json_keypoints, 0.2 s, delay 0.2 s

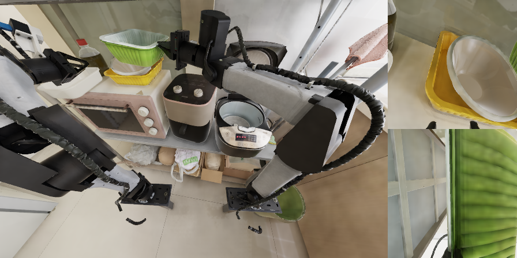R 366 138 465, 41 90 14, -2 16 -99, 4. L 318 420 420, 96 -18 -22, -6 -89 45, 28. Camera -81 1 557, 64 5 -76, 5 -100 -3
{"right": {"points": [317.6, 29.2, 448.2, 366.6, 135.7, 476.8, 366.2, 139.5, 452.8]}, "left": {"points": [202.5, 441.6, 446.3, 316.1, 398.6, 430.8, 319.1, 441.7, 408.9]}}

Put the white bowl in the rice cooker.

{"right": {"points": [305.9, -38.3, 464.0, 363.4, 62.0, 497.6, 364.2, 66.1, 478.0]}, "left": {"points": [223.7, 451.6, 450.8, 330.0, 395.0, 428.9, 336.2, 436.7, 405.2]}}
